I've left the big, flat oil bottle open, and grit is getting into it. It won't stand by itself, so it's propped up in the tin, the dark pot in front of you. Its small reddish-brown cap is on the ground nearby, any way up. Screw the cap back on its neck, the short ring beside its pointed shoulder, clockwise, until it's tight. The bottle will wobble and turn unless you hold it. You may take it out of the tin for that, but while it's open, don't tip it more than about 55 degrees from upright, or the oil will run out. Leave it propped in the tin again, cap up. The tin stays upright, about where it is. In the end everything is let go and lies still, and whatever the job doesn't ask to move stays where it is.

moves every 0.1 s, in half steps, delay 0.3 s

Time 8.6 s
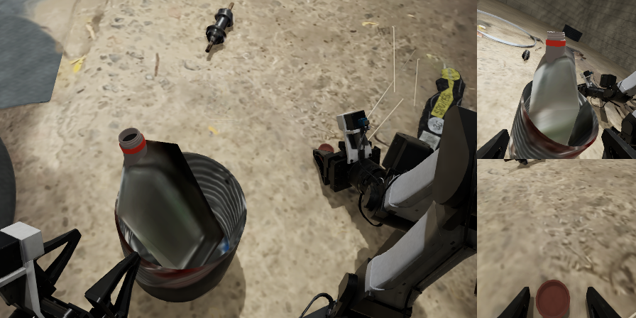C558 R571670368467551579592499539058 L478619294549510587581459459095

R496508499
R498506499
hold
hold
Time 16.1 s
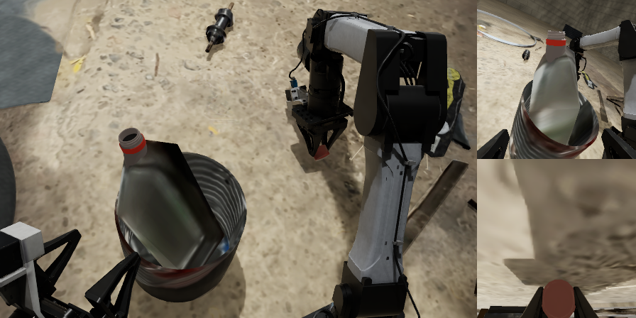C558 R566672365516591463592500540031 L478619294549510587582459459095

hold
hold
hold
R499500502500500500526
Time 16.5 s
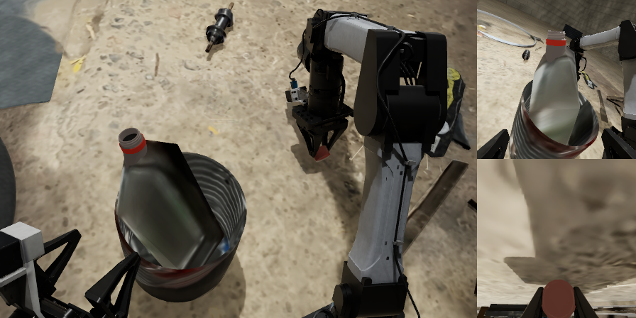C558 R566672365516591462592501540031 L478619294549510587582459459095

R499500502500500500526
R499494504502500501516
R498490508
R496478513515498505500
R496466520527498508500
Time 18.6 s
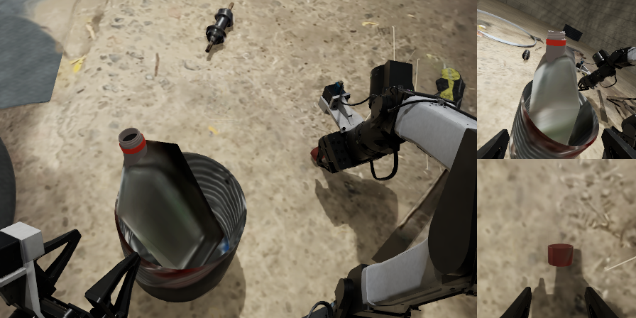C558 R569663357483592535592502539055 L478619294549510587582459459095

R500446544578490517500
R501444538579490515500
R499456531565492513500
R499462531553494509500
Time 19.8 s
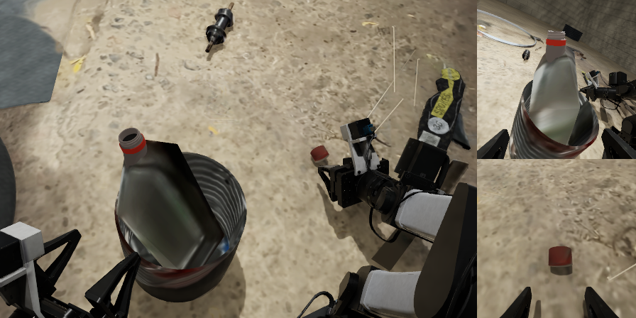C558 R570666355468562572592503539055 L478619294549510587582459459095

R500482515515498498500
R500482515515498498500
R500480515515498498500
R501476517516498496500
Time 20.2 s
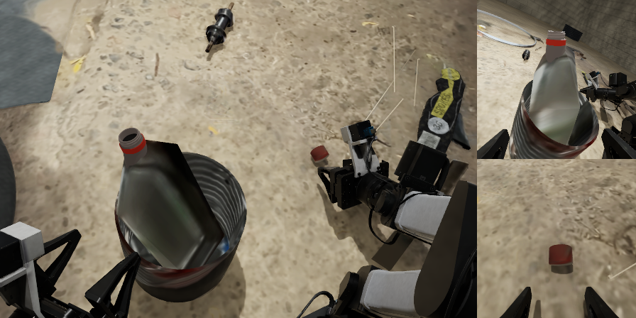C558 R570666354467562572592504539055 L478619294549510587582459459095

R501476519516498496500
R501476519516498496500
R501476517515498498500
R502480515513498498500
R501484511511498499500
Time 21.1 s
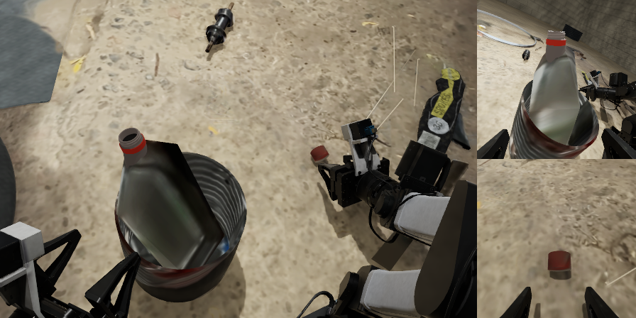C558 R570664356467558575592501540055 L478619294549510587582459459095

R501504498
R501504498
R501504498
R502504499
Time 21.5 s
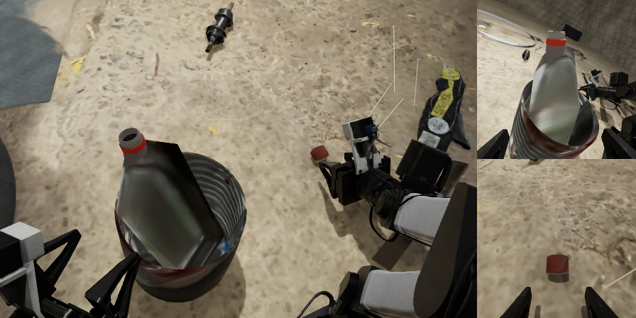C558 R570663357467557576592500540055 L478619294549510587582459459095

R502504499
hold
hold
R502496528507502498500
R503492559514506496500
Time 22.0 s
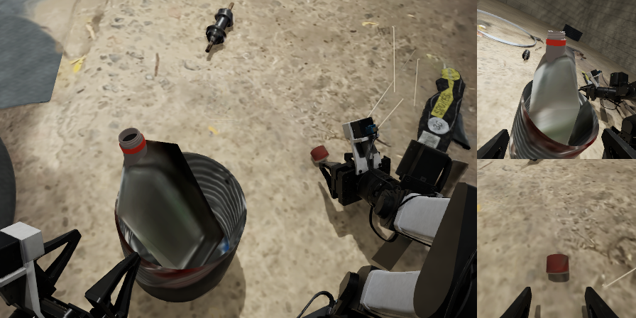C558 R570663357468557576592500539055 L478619294549510587582459459095

R504486578519506493500
R500492579516506494500
R499492573516504494500
R494502557511502497500
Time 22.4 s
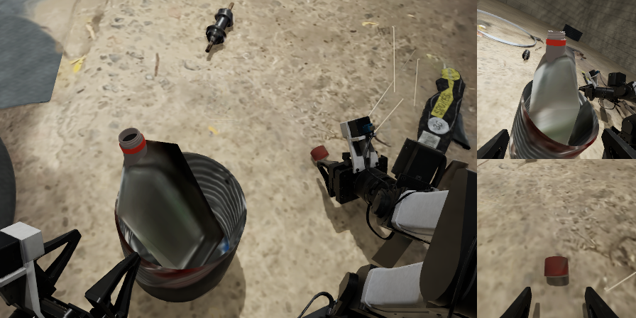C558 R569666359468557575592501539055 L478619294549510587582459459095

R494504542509500498500
R498498529507500498500
R499494516506498500500
R499494510504498499500
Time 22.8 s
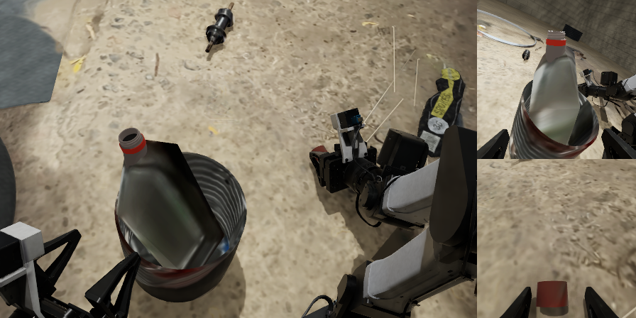C558 R568669365469557576593500538055 L478619294549510587582459459095

R497498503502496501500
R494502498499496502500
R493506494498496501500
R491510489495494503500
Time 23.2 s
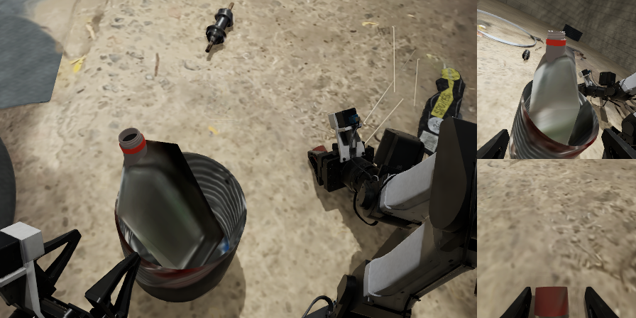C558 R567670366469557577593499538055 L478619294549510587582459459095

R493510490495494503500
R493508490497494503500
R492508491498494501500
R492506493
R493506496
R493504496
R495504496
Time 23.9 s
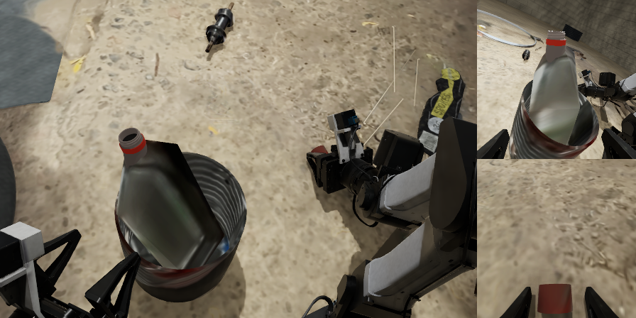C558 R567671366468557576592500538055 L478619294549510587582459459095

R495504496
R497504497
hold
hold
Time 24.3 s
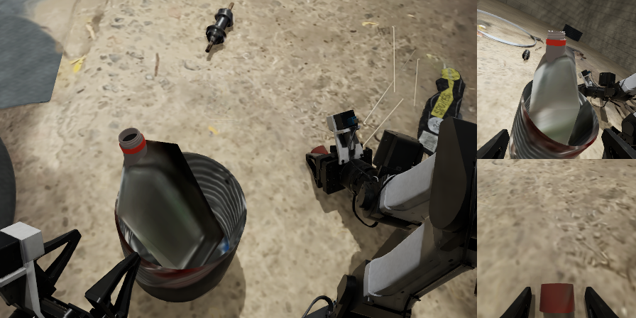C558 R566671365467557575592501540055 L478619294549510587582459459095

hold
hold
R500500500500500500495
R500500500500500500495
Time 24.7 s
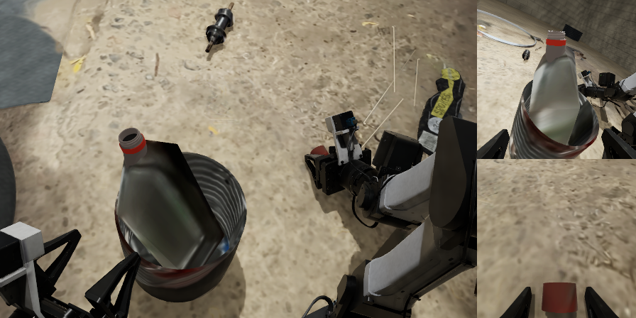C558 R566671365466558575591501541055 L478619294549510587582459459095

R500500500500500500490
R500500500500500500490
R500500500500500500490
R500500500500500500490
R500500500500500500490
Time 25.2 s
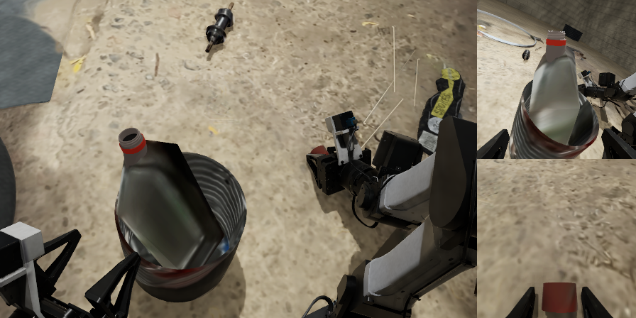C558 R566671365466558575591501541046 L478619294549510587582459459095

R500500500500500500490
R500500500500500500490
R500500500500500500490
R500500500500500500495
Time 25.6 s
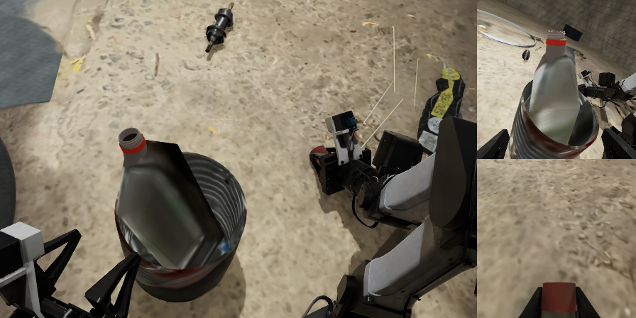C558 R566671365466558575591501541032 L478619294549510587582459459095

R500500500500500500495
R500500500500500500495
R500500500500500500505
hold
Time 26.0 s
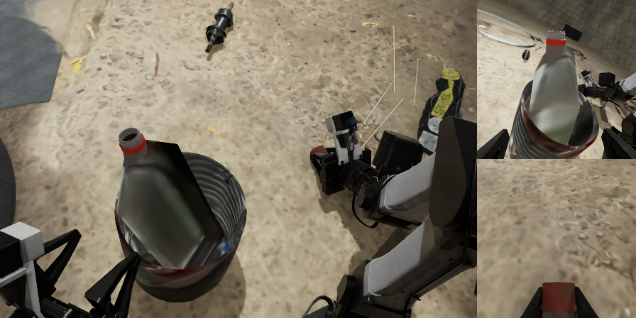C558 R566671365466558575591501541030 L478619294549510587582459459095

hold
R500498494485502495500
R500496485471502493500
R506486479456504485500
R507480475449504481500
R508490471445504475500
R509506463439504474500
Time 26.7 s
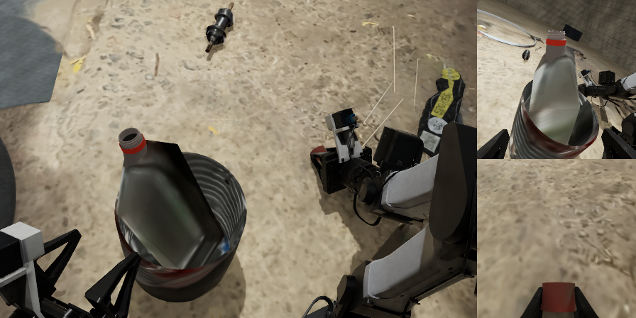C558 R566670365467562571592502540030 L478619294549510587582459459095

R510516459435504473500
R513514462437506473500
R516510467440506472500
R515504469442506470500
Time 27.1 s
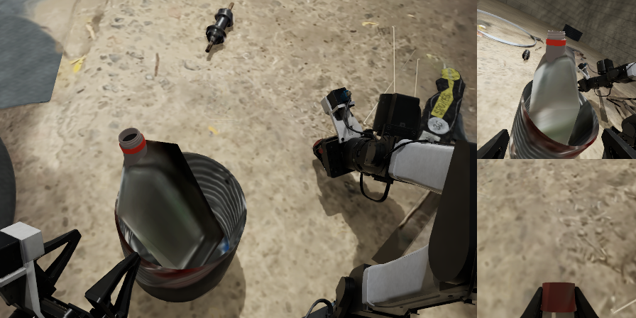C558 R566666365474579556592502540030 L478619294549510587582459459095

R515498471444506471500
R514494473444506471500
R515492471444506471500
R515490469444506471500
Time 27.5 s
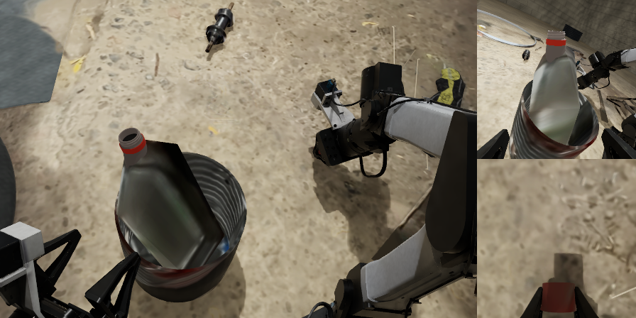C558 R566667364486595529591501541030 L478619294549510587582459459095

R514488467444506471500
R515486465442506470500
R513486470444504469500
R513484477448504470500
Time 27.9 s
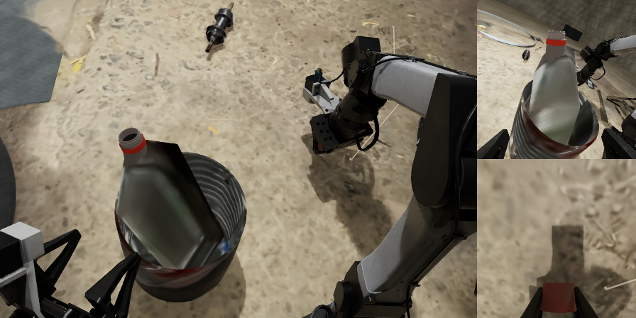C558 R566667364495599509591501540031 L478619294549510587582459459095

R511492483458504473500
R510500486465502477500
R510506488474502482500
R509508490481502486500
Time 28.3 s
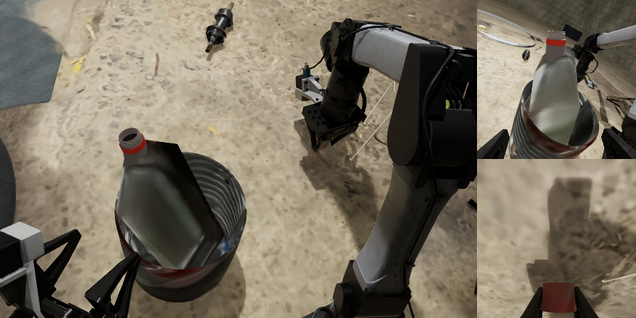C558 R566667366505599487592500540031 L478619294549510587582459459095

R507502490487502488500
R508500488491502489500
R506502487493500490500
R506506487494500492500
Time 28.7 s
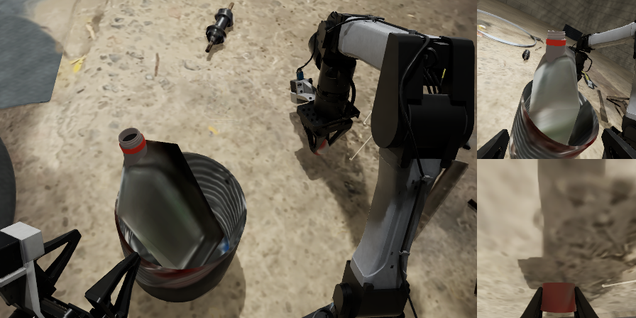C558 R566670366510597477592500540031 L478619294549510587582459459095

R506512485494500492500
R507516483494500492500
R507512483491500495500
R507508483492500500500
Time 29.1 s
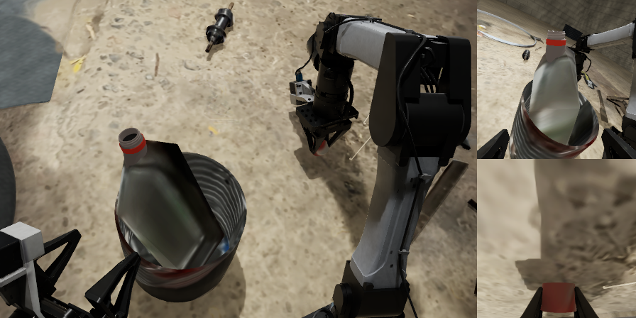C558 R566671366511597476592499540031 L478619294549510587582459459095

R506504487492500498500
R506500487492500498500
R506500487492500498500
R506500487492500498500
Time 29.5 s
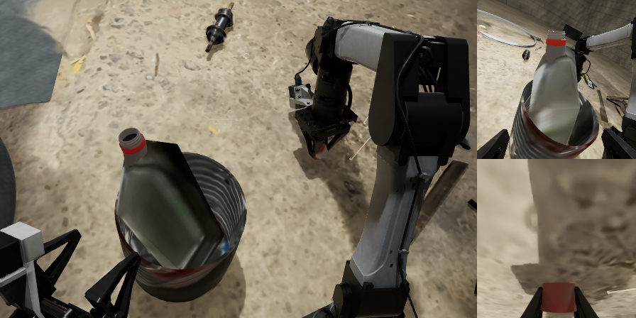C558 R566673365511596475592499540031 L478619294549510587582459459095

R506500487492500498500
R505498489495500496500
R505498489495500496500
R503498488494500498500
R503498488
R503498488
R501498496
hold
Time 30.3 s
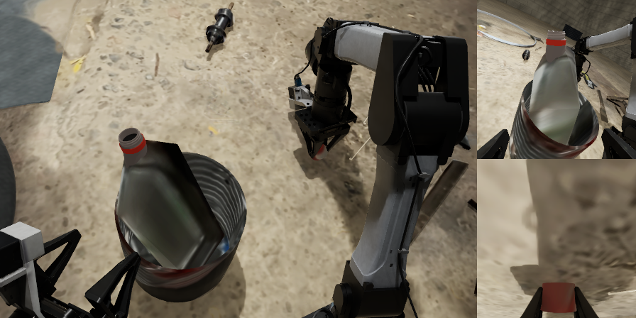C558 R566673365511596474592500540031 L478619294549510587582459459095

R501500504
R502500507
R500500506
R500500506
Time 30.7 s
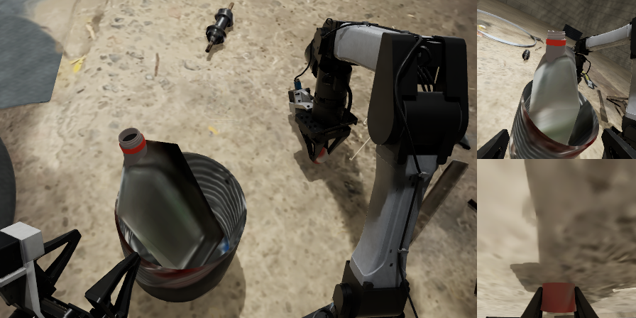C558 R567673363512595471592501540031 L478619294549510587582459459095

R500500506
R500500506
R500500506
R500500506
R500500506
R501500504
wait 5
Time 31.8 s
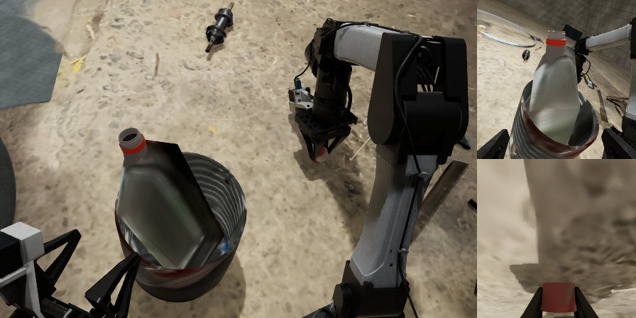C558 R567673364512595472592500540031 L478619294549510587582459459095

R500498500500500500524 L504488516514506494500
R500498500500500500524 L509474534530512490500
R498494508504500501515 L518468551532512491500
R497490516506500502500 L525454557531510493500
R495486524523498507500 L534446554527510493500
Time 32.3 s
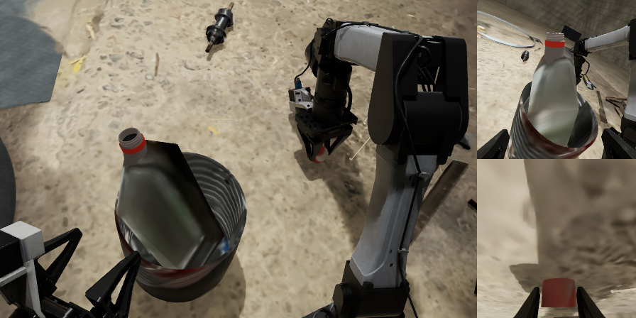C558 R567673364512595472592500540046 L478619295549508587581459458095

R493484531538498513500 L537444559523506492500
R491484531549498519500 L537460557516504496500
R489480536555496520500 L534478554509504498500
R487486538545496517500 L522480540506502500500
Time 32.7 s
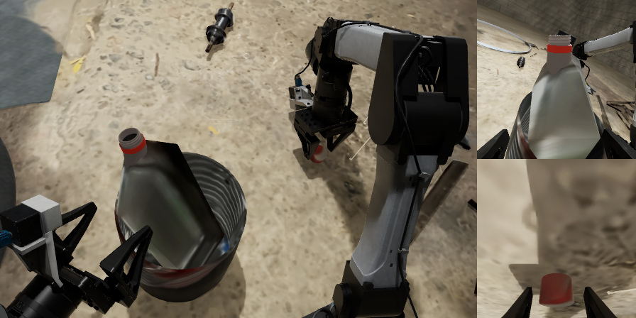C558 R567673365511596476592499540053 L481620304552502585579461453095

R487496530533496514500 L519482535506502500500
R488504519524496511500 L516486532506500500500
R490508505517498511500 L519490535
R491502502516498509500 L516492532
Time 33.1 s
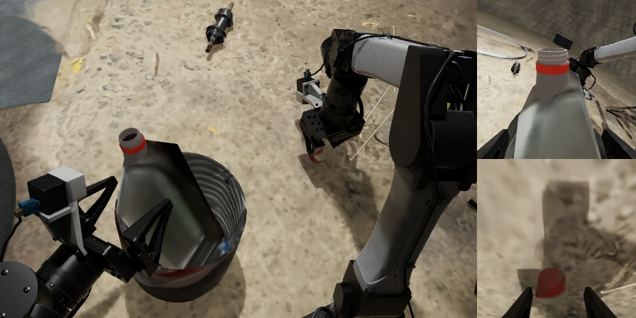C558 R567671367505600496592497539053 L486618311553499585578461451095

R491496508514498508500 L510488524
R490494505508498507500 L504492514
R491496503505498506500 L500500506504500501500
R491498495501498504500 L499506502501500502500
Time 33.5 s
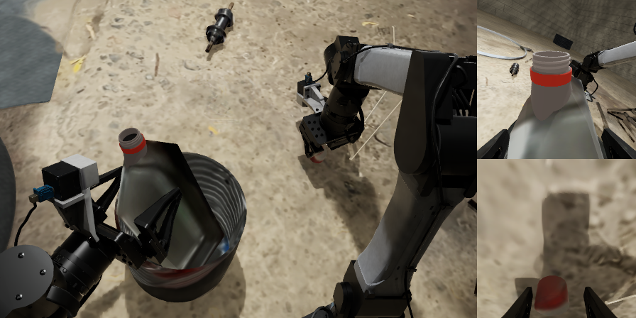C558 R567673367503600502592497539053 L489618315553499585578461451095

R492500491499498504500 L498512499
R493502488497498503500 L499514498499498504500
R493502488 L499516498
R493502488 L498514499
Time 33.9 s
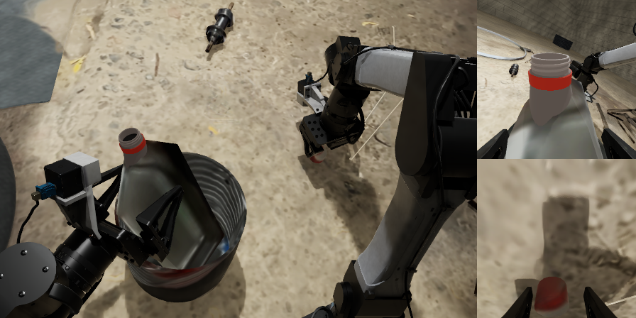C558 R567673367502600503592497539053 L489618316553499585578461451095

R493502488 L498512501
R493502488 L498512501
R493502490 L498512501
R493500494 L498512501
R496496499 L498510499
R496496501 L500506500
R498496501
R499496502
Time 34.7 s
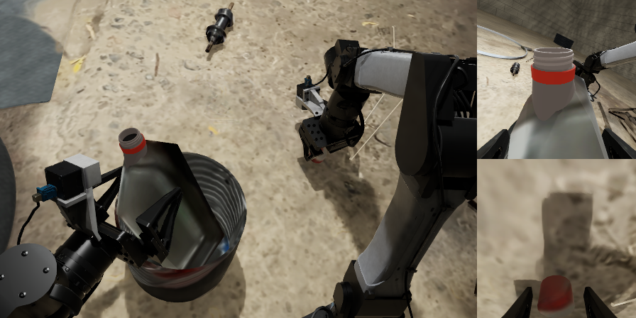C558 R567674365501600501592499539053 L489619316553500585579461452095

R499496502
hold
hold
hold
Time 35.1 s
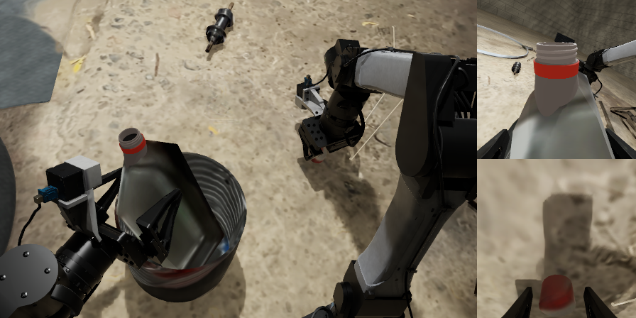C558 R566673366501600501592499540053 L489620316552501585579462452095

hold
R502500501500500500460 L500500500500500500460
R502500501500500500460 L500500500500500500460
R500500500500500500465 L500500500500500500460
R501500502500500500471 L500500500500500500460
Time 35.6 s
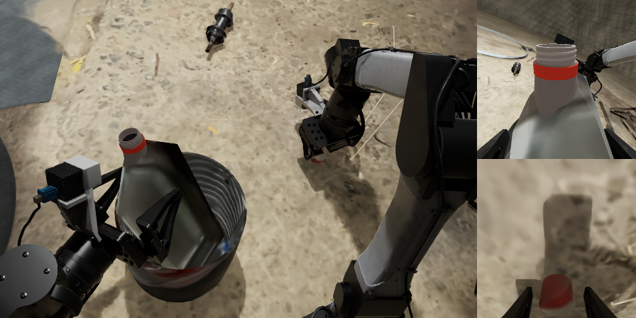C558 R566673366501600501592499540035 L489620316552500585579462452076

R501500502500500500471 L500500500500500500460
R501500502500500500471 L500500500500500500460
hold
hold
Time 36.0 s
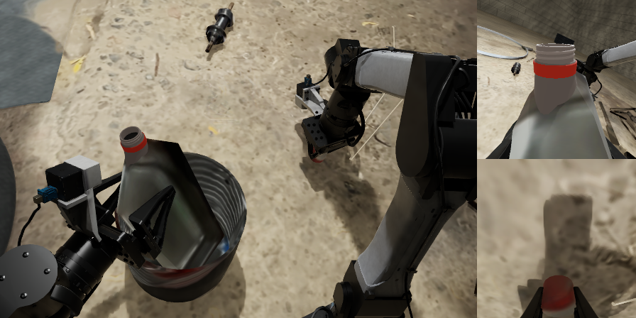C558 R566673365500600501592499540030 L489620316552500585579462452072

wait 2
R497474503502496501490 L498474508
R494446505502492499490 L496448513
R487430509506480500490 L491414516
R481422513511472499490 L485384516
R473438507509464498490 L481360513506502495490
R470452502507460498490 L485338508513502491490
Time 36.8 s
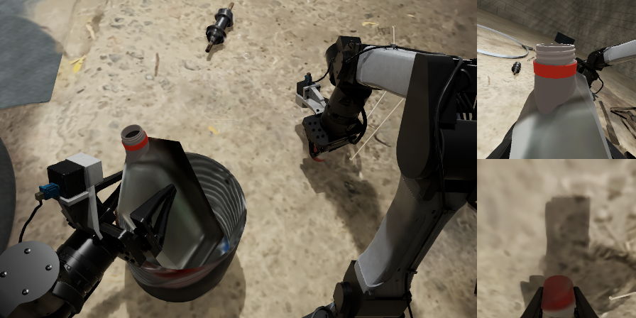C558 R566668366500600502591499542030 L489619317552504585580462453072

R480472498502470499490 L491358503516502488490
R485474502504474499490 L494364498518504489490
R484470506507472498490 L494362498516504488490
R476462510511466499490 L492342500516504488490
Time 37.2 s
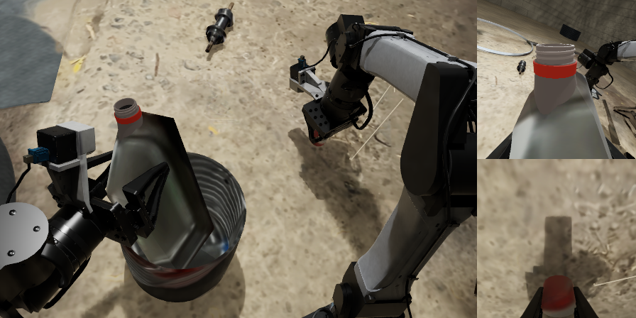C558 R562660367499600506582497557030 L486608319550509586582463456072

R478466510509474498490 L491344495521504485490
R480466511509474498490 L490328491525504485490
R488476507507482498490 L491358487523504484490
R484474506509476498490 L492350491521504485490
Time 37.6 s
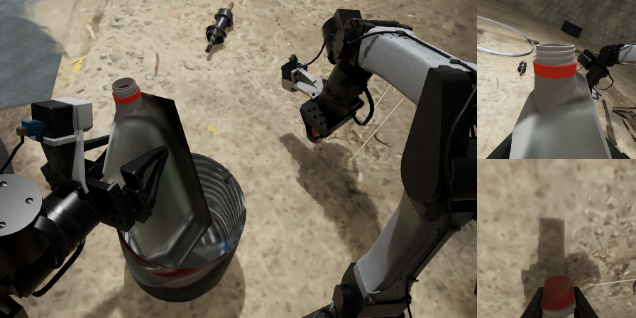C558 R560657367499600508575496566030 L486603321551514585582463457072

R479466506511472499490 L488336490521502485490
R482470505509476498490 L489344488523502484490
R479468506509474498490 L487330486525502485490
R486476506507482498490 L489360482523504486490
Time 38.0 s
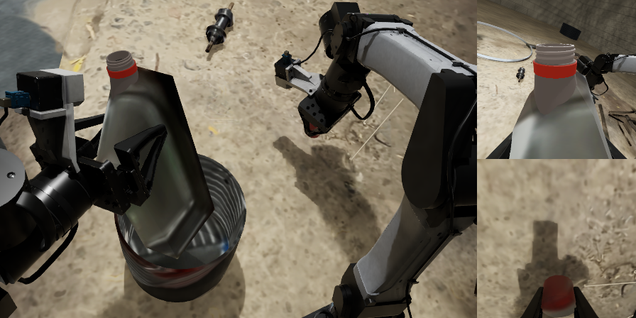C558 R558654368498599510567494574030 L485595322551513585582463457072

R479468506509474498490 L487348488522504488490
R476460505511468497490 L486334492524504488490
R479464506511474497490 L488348490524504488490
R482466505511476497490 L492358491524502488490
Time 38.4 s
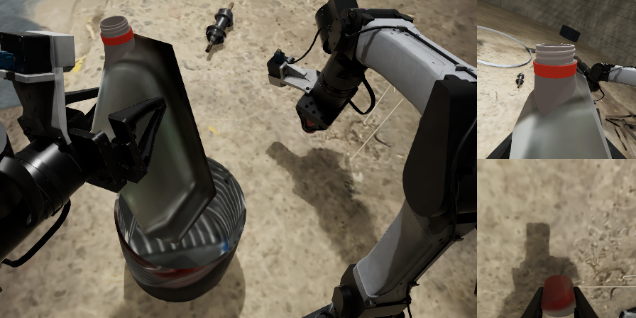C558 R555651368498599512558491581030 L485584323551513585582463456072

R478462504511468497490 L499396512529504500490
R470452502514458496490 L502412534535504510490
R462442501516450494490 L506422556544504519490
R461436497518446495490 L506420564553504524490
